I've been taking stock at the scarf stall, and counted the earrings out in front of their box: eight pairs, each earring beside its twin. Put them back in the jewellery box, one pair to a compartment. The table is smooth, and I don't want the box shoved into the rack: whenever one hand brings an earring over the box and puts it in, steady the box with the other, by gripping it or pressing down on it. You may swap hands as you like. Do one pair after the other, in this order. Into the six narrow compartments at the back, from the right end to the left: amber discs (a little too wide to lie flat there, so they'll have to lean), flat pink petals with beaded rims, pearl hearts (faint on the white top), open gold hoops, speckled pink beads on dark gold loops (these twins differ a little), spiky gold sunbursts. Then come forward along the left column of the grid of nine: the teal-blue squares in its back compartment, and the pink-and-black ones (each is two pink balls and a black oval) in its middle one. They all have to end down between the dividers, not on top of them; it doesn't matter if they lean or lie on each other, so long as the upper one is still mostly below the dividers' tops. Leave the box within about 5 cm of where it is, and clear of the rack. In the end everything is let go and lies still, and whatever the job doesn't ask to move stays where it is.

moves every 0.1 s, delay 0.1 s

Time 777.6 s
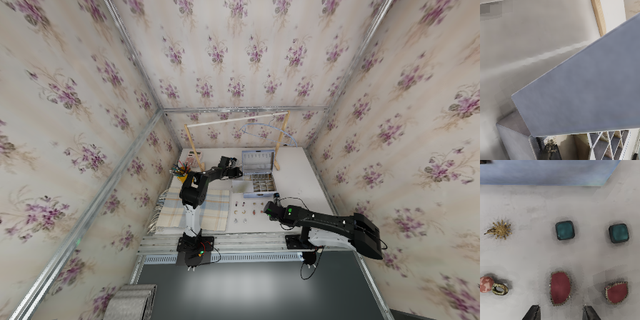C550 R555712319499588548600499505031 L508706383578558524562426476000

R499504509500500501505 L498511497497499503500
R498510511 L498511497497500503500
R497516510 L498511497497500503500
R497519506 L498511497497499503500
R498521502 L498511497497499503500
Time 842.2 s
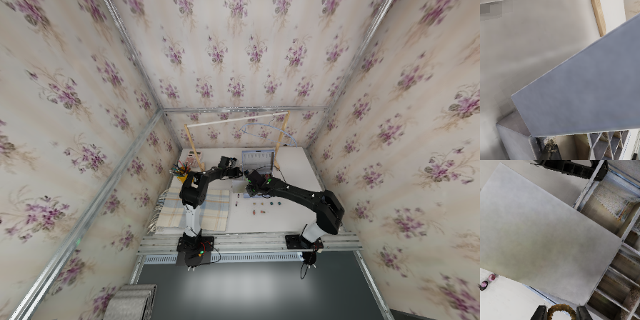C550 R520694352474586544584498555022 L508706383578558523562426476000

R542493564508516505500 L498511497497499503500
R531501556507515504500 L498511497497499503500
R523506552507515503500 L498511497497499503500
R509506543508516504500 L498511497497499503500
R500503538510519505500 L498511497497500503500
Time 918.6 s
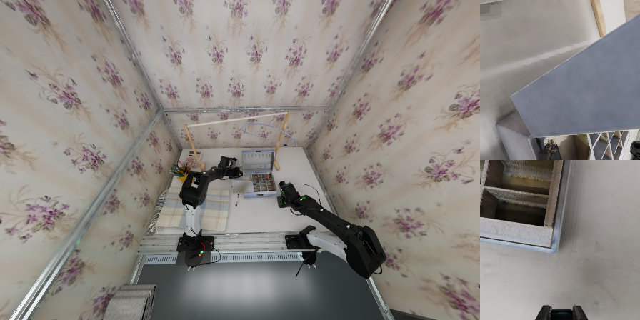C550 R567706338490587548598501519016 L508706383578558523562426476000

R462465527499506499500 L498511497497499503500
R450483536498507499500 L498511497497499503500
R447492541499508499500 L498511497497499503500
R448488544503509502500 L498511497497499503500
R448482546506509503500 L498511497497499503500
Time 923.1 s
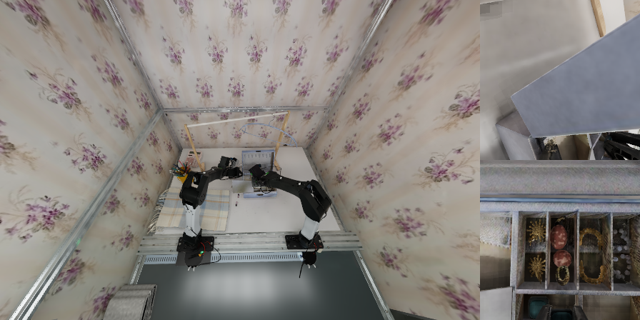C550 R533707368498588548600500505018 L508706383578558523562426476000

L498511497497499503500
L498511497497499503500
L498511497497499503500
L498511497497499503500
L498511497497499503500
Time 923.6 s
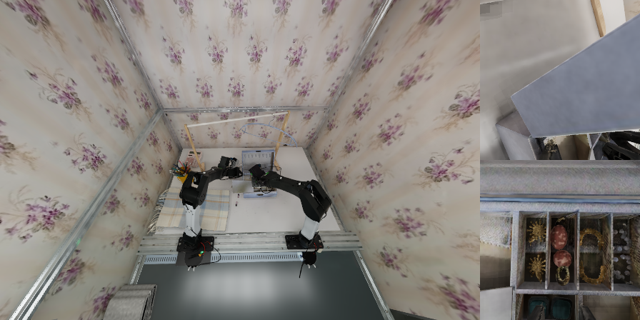C550 R533707368498588548600500506025 L508706383578558523562426476000

R500490497 L498511497497500503500
R500480494 L498511497497499503500
R493470482500501500500 L498511497497499503500
R486459473 L498511497497499503500
R472459457502503502500 L498511497497499503500
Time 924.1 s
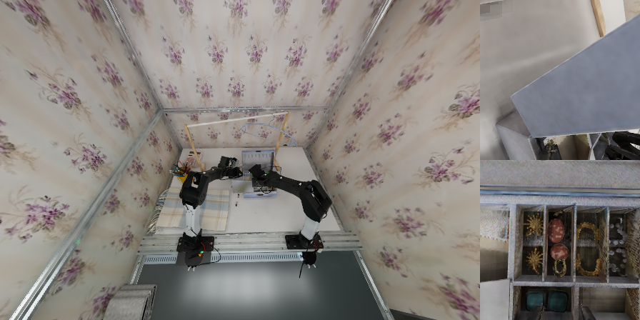C550 R533705365499589546600498506025 L508706383578558523562426476000

R463464447503506502500 L498511497497499503500
R459474437502509501500 L498511497497499503500
R460479435501512500500 L498511497497499503500
R467497443501514499500 L498511497497499503500
R475517452501515498500 L498511497497499503500
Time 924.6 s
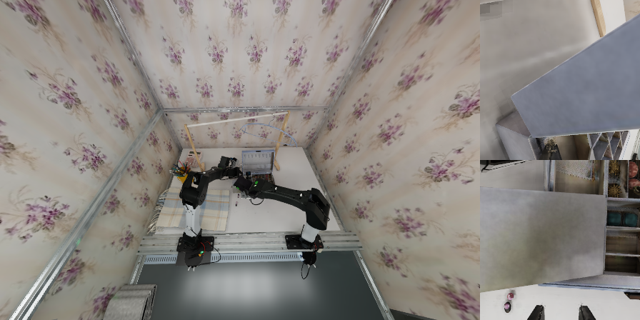C550 R512694342494588547600502509025 L508706383578558523562426476000

R492538471501515496500 L498511497497499503500
R502546486502514496500 L498511497497499503500
R507539499503514498500 L498511497497499503500
R505532502504512500500 L498511497497499503500
R501519504504510502500 L498511497497499503500
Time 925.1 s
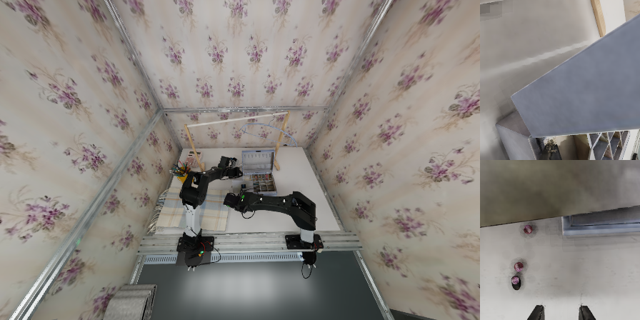C550 R507709331503589545600498498025 L508706383578558523562426476000

R501510504504509501500 L498511497497499503500
R501503503504507501500 L498511497497499503500
R502501502504505499500 L498511497497499503500
R502499502504504499500 L498511497497499503500
R502498502503503499500 L498511497497499503500
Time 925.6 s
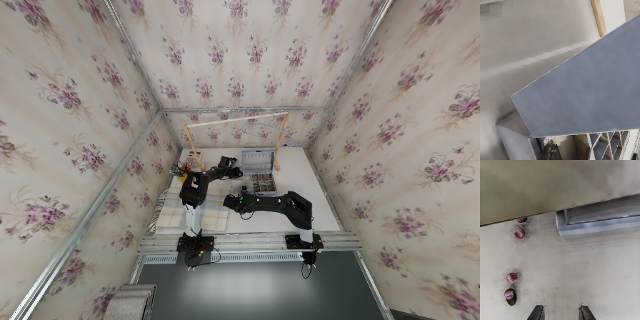C550 R507713331504589545600500491025 L508706383578558523562426476000

R502498501503502498500 L498511497497499503500
R502498501503502498500 L498511497497500503500
R502499501502501498500 L498511497497499503500
R501498501 L498511497497499503500
R501497501 L498511497497499503500
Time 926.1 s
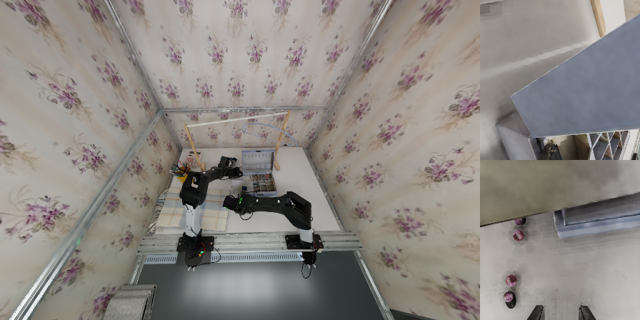C550 R507714331505588547599500489025 L508706383578558523562426476000

R501498501 L498511497497499503500
L498511497497499503500
L498511497497499503500
L498511497497499503500
L498511497497499503500
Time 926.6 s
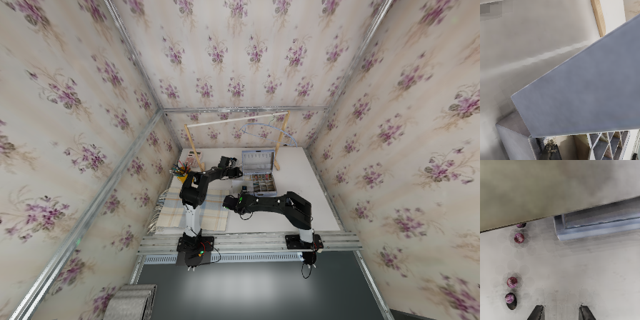C550 R507713332506588548599500489025 L508706383578558523562426476000

L498511497497499503500
L498511497497499503500
R500488499499500501500 L498511497497499503500
R500476499497500501500 L498511497497499503500
R498461493496500501500 L498511497497499503500
R498450488495500502500 L498511497497500503500
R500453482493500502500 L498511497497499503500
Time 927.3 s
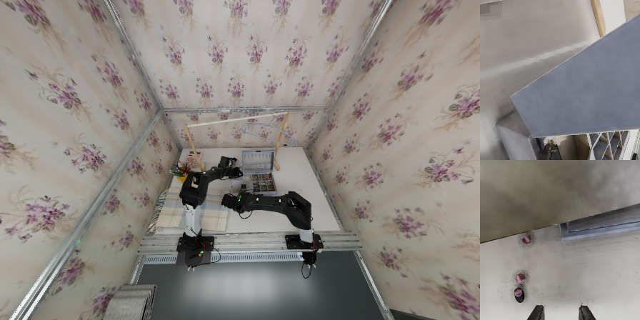C550 R506707332507588547599499489025 L508706383578558523562426476000

R504458479492500502500 L498511497497499503500
R506472480492500501500 L498511497497499503500
R506482483492500501500 L498511497497499503500
R505489487493500501500 L498511497497499503500
R503490490495500502500 L498511497497499503500
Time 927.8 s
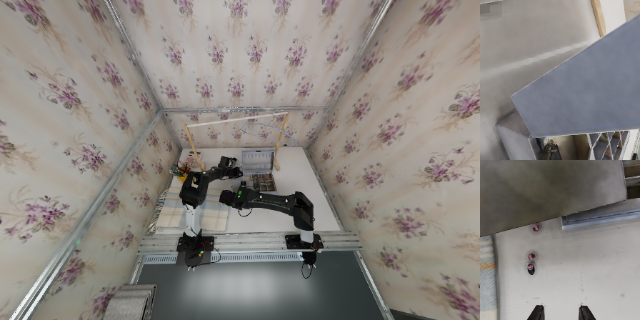C550 R506697328507591542599498489025 L508706383578558523562426476000

R501491493497500503500 L498511497497499503500
R500491494498500503500 L498511497497499503500
R499491495498500504500 L498511497497499503500
R499491495498500504500 L498511497497499503500
R499491496498500504500 L498511497497499503500
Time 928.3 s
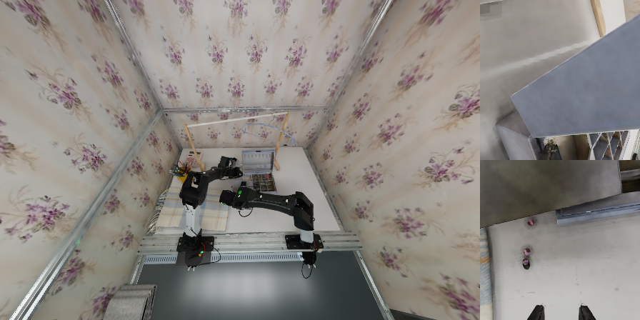C550 R506696327508592540599496489025 L508706383578558523562426476000

R499493497499500503500 L498511497497499503500
R499496498 L498511497497499503500
L498511497497499503500
L498511497497499503500
L498511497497499503500
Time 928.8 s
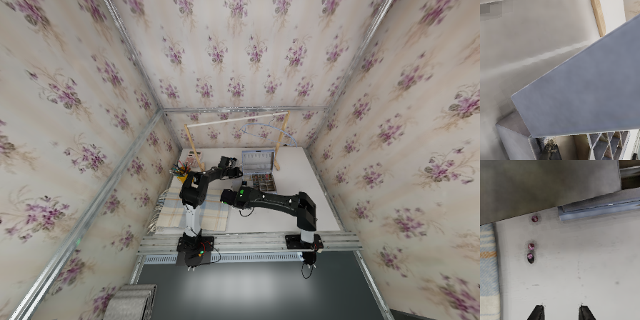C550 R506694326505592538599500489025 L508706383578558523562426476000

L498511497497499503500
R496508502504499500500 L498511497497499503500
R492515503507499499500 L498511497497499503500
R486527506511498499500 L498511497497499503500
R483538510513498498500 L498511497497499503500
R481547514514498497500 L498511497497499503500
R480549516515498496500 L498511497497499503500
R483541515516498497500 L498511497497499503500
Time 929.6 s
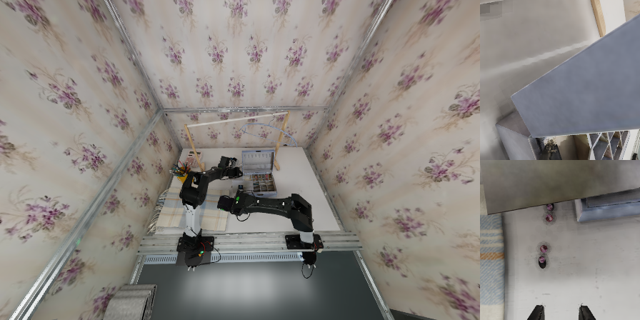C550 R501702326503588547600500493025 L508706383578558523562426476000

R485533514517498498500 L498511497497499503500
R491523512517498499500 L498511497497499503500
R495517512517498498500 L498511497497499503500
R499513510513499498500 L498511497497499503500
R501511509509500497500 L498511497497499503500
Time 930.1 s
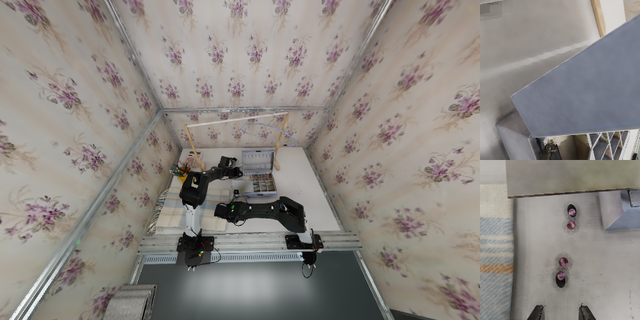C550 R495710328501580560600501496025 L508706383578558523562426476000

R503512508506500497500 L498511497497499503500
R505513507505500496500 L498511497497499503500
R505514506504500495500 L498511497497499503500
R506513505503500495500 L498511497497499503500
R505512504502500495500 L498511497497499503500
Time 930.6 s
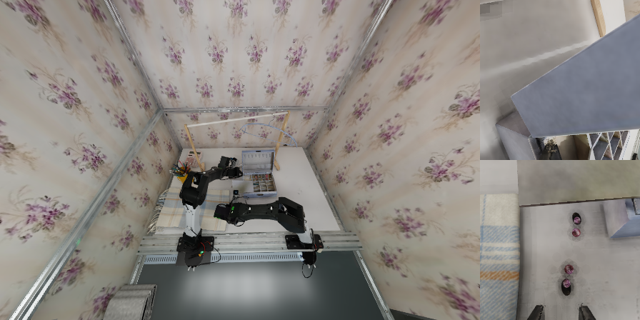C550 R495710329500577564600503496025 L508706383578558523562426476000

R504507503502500497500 L498511497497499503500
R502502502 L498511497497499503500
L498511497497499503500
L498511497497499503500
L498511497497499503500
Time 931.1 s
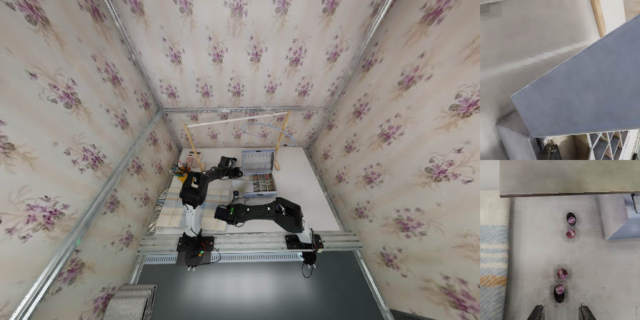C550 R496713330503575566600499496025 L508706383578558523562426476000

R499503505 L498511497497500503500
R499506511 L498511497497499503500
R498512511 L498511497497499503500
R500517511 L498511497497499503500
R500519506 L498511497497499503500
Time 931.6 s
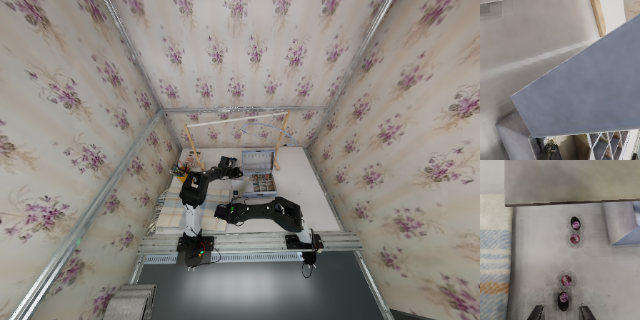C550 R495715332503575566600499497025 L508706383578558523562426476000

R499517503 L498511497497499503500
R498512501 L498511497497499503500
R498509501 L498511497497499503500
R499506501 L498511497497499503500
R499505501 L498511497497499503500
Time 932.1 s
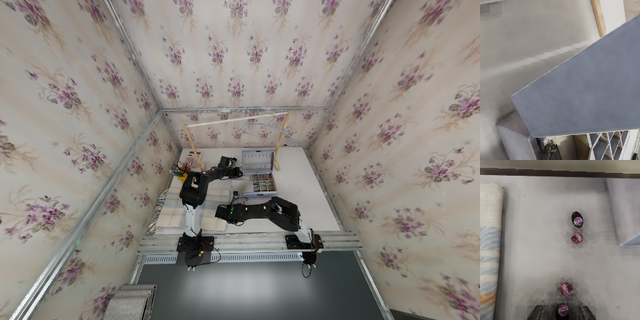C550 R495720333503575566600499497025 L508706383578558523562426476000

R500504501 L498511497497499503500
R501503501 L498511497497499503500
R501503500 L498511497497499503500
R501503500 L498511497497499503500
R501503500 L498511497497500503500
R501503500 L498511497497499503500
R501503500 L498511497497499503500
R501503500 L498511497497499503500
R501503500 L498511497497499503500
R501503499 L498511497497499503500
R501503499 L498511497497499503500
R501503499 L498511497497499503500
R501503499 L498511497497499503500
R501503499 L498511497497499503500
R501502499 L498511497497499503500
R501502499 L498511497497500503500
R501502499 L498511497497499503500
R501502499 L498511497497499503500
R500502499 L498511497497499503500
R500502499499500500481 L498511497497499503500
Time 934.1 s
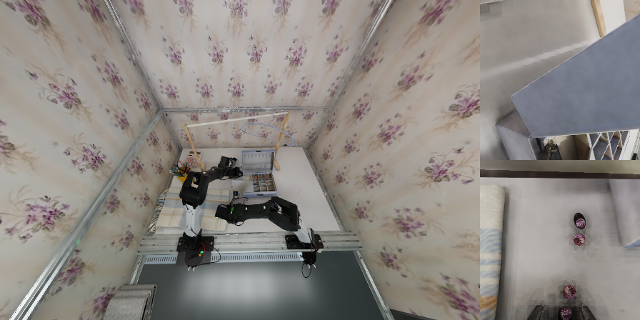C550 R495720333502575566600500497025 L508706383578558523562426476000

R500502499499500500481 L498511497497499503500
R502502499499500499492 L498511497497499503500
R502502499 L498511497497500503500
R502502499 L498511497497499503500
R502502499 L498511497497499503500
R502492499 L498511497497499503500
R502482499 L498511497497500503500
R503465499498489498500 L498511497497499503500
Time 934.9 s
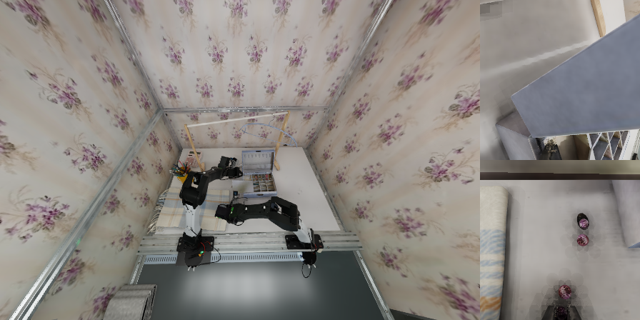C550 R495720333502575566600501497009 L508706383578558523562426476000

R501448500499478498500 L498511497497499503500
R501425503499467500500 L498511497497499503500
R496405508501461504500 L498511497497499503500
R506407520502458507500 L498511497497499503500
R521421527503455506500 L498511497497499503500
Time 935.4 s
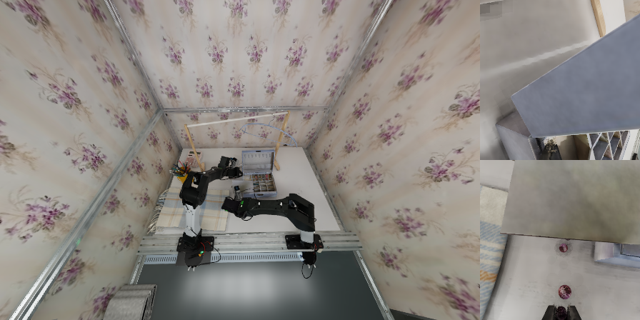C550 R501705334490580559597495524009 L508706383578558523562426476000

R540454533503454503500 L498511497497499503500
R545475535503452503500 L498511497497499503500
R541485533504449504500 L498511497497500503500
R534484531506446507500 L498511497497499503500
R518483528508444509500 L498511497497499503500
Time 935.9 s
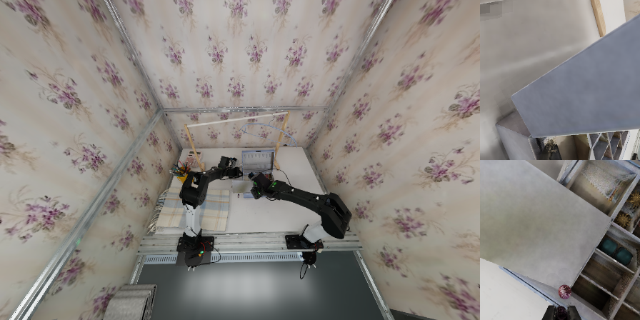C550 R527699350469586540579499562009 L508706383578558523562426476000

R509483525509443510500 L498511497497500503500
R494490519509443509500 L498511497497499503500
R485493515508444508500 L498511497497499503500
R481488507508446508500 L498511497497499503500
R483483501507448508500 L498511497497499503500
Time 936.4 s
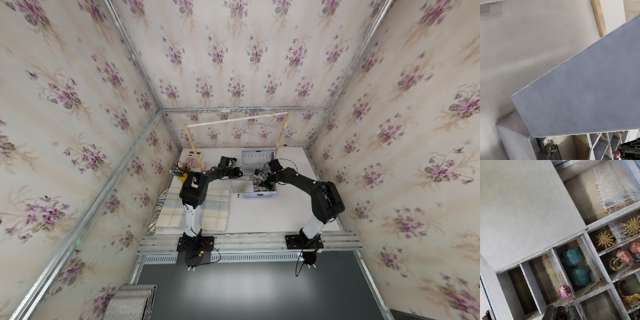C550 R536705361449585513533506594009 L508706383578558523562426476000

R487479496507462507500 L498511497497499503500
R490479493506476506500 L498511497497499503500
R493480490505486505500 L498511497497499503500
R493480495505492505500 L498511497497499503500
R492480500506495505500 L498511497497499503500
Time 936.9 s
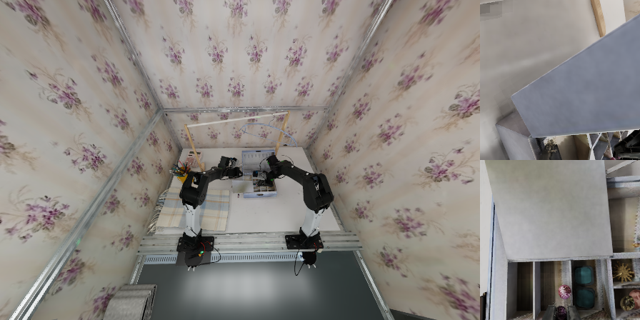C550 R534705361444583495499505600009 L508706383578558523562426476000

R492480502506496505500 L498511497497499503500
R493480503506497504500 L498511497497500503500
R494482503505498503500 L498511497497499503500
R496485503504499502500 L498511497497499503500
R498491501 L498511497497500503500
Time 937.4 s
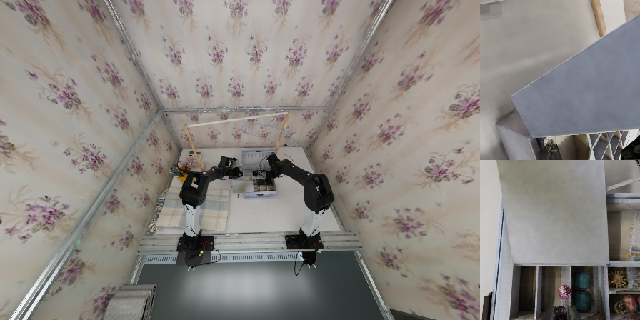C550 R533701362442581496495501600009 L508706383578558523562426476000

R499498500 L498511497497500503500
R500502499 L498511497497499503500
R500503499 L498511497497499503500
R500503499 L498511497497499503500
R500503499 L498511497497499503500
R500503499 L498511497497499503500
R500503499 L498511497497499503500
R501502500 L498511497497499503500
R501502500 L498511497497499503500
R501502500 L498511497497499503500
R501502500 L498511497497499503500
R501502500 L498511497497499503500
R501502500 L498511497497499503500
R501502500 L498511497497499503500
R501502500 L498511497497499503500
R500508498 L498511497497499503500
R499515496 L498511497497499503500
R499519496 L498511497497499503500
R498520499 L498511497497499503500
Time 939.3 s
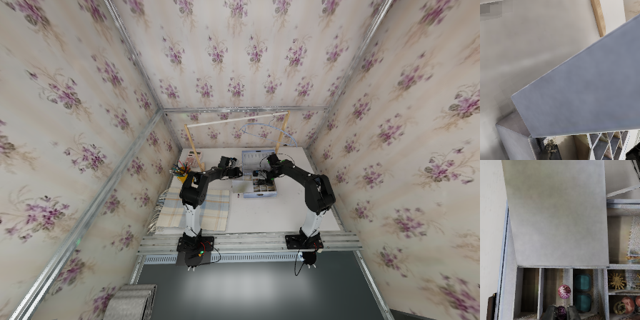C550 R532702360441581496494501600009 L508706383578558523562426476000

R498515504 L498511497497499503500
R498514505 L498511497497499503500
R499512504 L498511497497499503500
R499510502 L498511497497499503500
R499509502 L498511497497499503500
